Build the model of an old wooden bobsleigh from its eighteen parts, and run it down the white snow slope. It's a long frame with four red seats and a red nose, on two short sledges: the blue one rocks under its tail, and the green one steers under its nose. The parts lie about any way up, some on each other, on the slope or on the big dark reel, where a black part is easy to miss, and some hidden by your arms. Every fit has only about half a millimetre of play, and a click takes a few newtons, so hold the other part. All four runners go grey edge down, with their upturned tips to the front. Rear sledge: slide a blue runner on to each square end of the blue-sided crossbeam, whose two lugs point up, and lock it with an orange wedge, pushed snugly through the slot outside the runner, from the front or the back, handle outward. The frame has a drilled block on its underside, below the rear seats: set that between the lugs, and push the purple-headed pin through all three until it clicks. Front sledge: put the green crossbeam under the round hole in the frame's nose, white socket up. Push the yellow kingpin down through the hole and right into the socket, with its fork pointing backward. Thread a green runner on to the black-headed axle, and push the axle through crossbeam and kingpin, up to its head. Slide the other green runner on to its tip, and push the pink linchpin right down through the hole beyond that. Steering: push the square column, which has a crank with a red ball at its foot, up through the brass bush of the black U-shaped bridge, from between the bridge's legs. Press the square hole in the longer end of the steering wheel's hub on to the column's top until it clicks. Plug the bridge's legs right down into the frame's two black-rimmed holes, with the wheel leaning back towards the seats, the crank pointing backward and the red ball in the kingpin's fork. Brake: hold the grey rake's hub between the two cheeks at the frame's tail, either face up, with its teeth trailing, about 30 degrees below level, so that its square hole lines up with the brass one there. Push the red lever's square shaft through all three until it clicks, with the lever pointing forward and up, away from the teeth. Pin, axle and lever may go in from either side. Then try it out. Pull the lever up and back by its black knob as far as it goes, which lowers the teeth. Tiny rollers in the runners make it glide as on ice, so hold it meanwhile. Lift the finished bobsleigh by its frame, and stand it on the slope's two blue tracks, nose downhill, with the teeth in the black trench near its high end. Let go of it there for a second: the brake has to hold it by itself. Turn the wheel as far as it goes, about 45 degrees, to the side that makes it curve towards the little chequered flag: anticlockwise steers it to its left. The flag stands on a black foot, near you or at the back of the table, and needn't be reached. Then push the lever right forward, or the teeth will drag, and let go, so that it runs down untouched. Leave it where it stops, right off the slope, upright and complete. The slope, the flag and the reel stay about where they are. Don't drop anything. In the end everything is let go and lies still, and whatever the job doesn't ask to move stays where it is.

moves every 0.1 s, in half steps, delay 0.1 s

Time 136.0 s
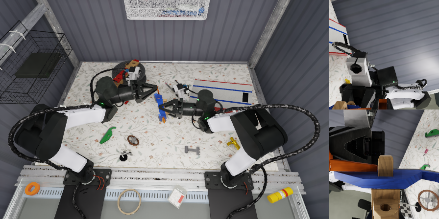C556 R491657358400500507502595530022 L491639372598491520497404472009

L502496498
L502496498
hold
hold
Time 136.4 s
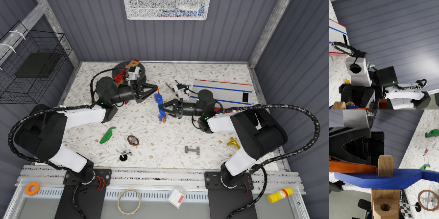C556 R491657358400500507502595530022 L491639372598491520497404472009

hold
hold
hold
hold
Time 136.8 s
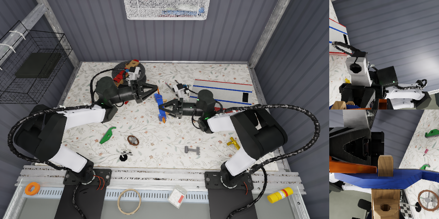C556 R491657358400500507502595530022 L491639372598492520498404472009

hold
hold
hold
hold
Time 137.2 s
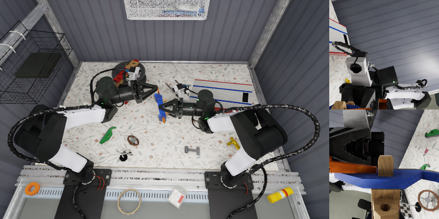C556 R491657358400500507502595530022 L491639372598492520498404472009

hold
hold
hold
hold
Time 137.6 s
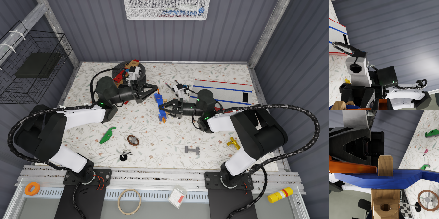C556 R491657358400500507502595530022 L491639372598492520498404472009

hold
hold
hold
hold
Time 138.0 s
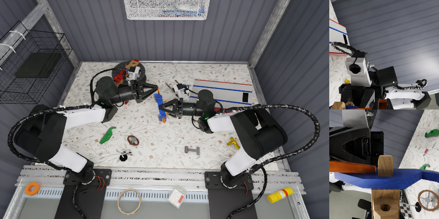C556 R491657358400500507502595530022 L491639372598492520498404472009

hold
hold
hold
hold
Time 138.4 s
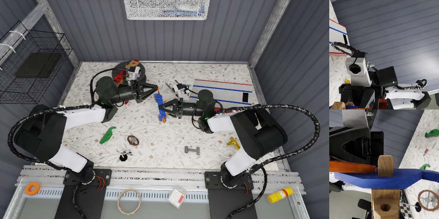C556 R491657358400500507502595530022 L491639372598492520498404472009

L498500500
L494500500
L496502500
L496502500
L496502500
L496502500
L496502500
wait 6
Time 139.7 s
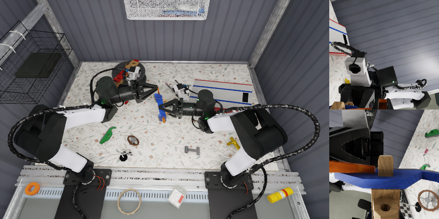C556 R491657358400500507502595530022 L491639372598492520497404472009

hold
hold
hold
hold
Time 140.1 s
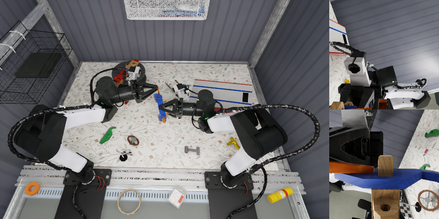C556 R491657358400500507502595530022 L491639371598491520497404471009

hold
hold
L498506500
L498508500
L498508500
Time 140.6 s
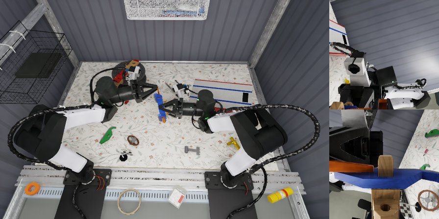C556 R491657358400500507502595530022 L491638372598491520497404471009

L500508498
L500508500
L500508500
L500506500
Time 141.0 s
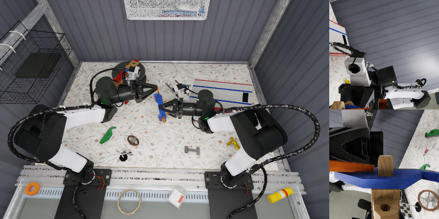C556 R491657358400500507502595530022 L491639372598491520497404471009

L500506500
L500506500
L500504500
hold
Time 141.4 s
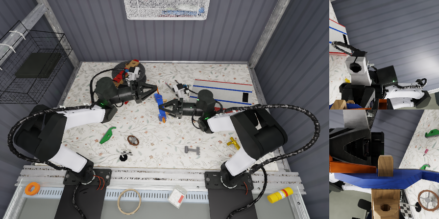C556 R491657358400500507502595530022 L491639371598491520497404471009

hold
hold
hold
hold
hold
